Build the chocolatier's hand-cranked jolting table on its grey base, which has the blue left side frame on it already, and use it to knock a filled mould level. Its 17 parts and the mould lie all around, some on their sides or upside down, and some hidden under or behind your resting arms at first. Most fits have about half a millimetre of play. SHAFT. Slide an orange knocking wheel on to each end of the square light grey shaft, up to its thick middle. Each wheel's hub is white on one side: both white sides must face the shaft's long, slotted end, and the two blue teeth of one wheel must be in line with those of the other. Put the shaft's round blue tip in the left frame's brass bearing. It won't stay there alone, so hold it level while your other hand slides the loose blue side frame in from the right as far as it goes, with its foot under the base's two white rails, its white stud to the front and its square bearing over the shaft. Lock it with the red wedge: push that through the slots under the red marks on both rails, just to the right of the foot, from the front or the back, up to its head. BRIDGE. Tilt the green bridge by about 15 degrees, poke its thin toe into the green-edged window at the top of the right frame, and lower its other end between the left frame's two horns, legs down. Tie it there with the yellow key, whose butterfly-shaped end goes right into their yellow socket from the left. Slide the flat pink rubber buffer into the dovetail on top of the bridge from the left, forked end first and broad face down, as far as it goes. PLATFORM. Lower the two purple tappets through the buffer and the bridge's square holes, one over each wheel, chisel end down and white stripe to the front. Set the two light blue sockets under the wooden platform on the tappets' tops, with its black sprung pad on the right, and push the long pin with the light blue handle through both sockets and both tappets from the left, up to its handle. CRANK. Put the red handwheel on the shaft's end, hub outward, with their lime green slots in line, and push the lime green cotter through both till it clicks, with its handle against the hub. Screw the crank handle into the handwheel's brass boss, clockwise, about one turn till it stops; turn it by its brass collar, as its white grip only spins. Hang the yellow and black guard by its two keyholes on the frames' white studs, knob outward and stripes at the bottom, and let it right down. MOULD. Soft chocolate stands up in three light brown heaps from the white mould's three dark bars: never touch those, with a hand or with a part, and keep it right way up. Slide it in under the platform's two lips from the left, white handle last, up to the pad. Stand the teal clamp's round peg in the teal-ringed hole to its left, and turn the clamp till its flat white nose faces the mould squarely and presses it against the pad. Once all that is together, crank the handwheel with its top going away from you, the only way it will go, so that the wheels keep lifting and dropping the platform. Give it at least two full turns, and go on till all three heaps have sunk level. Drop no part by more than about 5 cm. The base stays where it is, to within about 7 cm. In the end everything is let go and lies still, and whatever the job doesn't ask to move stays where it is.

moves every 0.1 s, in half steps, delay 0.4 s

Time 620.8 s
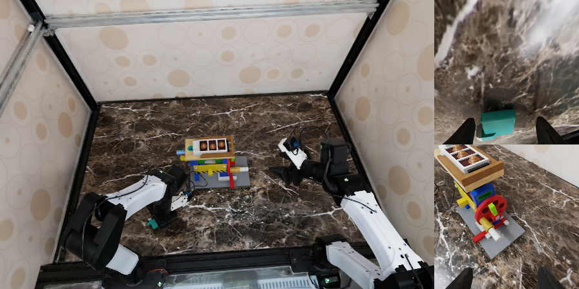C557 R547685351432552551560501580061 L449729315480597486560500420061

L494508500
L494506500496502502460
L496504500498502500460
L498500500500502500460
L500500500500500500468
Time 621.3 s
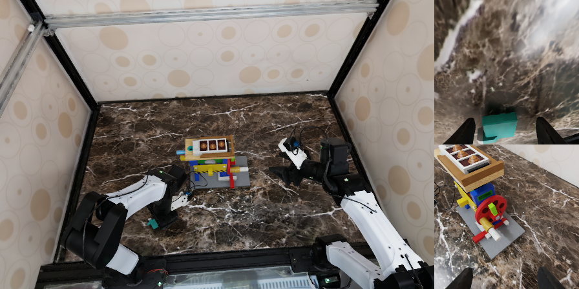C557 R547685351432552551560501580061 L449730315480597485560500420051

L500500500500500500468
L500500500500500500468
L502492500
L504486500
L508468501
